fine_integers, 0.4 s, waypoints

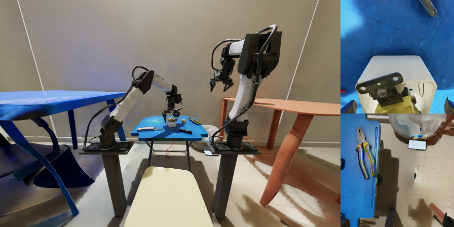R 288 -341 284, 47 3 -88, 5 -100 0, 92. L 322 -1 42, -3 3 -100, -35 94 4, 88. Camera -417 2 301, 97 0 -26, 0 -100 0
28820,-34121,28416,-30332,-681,-7549,9180,32198,-53,4217,5484,-30634,-511,8808

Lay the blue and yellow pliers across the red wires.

30468,-30901,23008,-30142,-1427,-7642,9180,30504,2540,9765,6051,-31278,947,8780
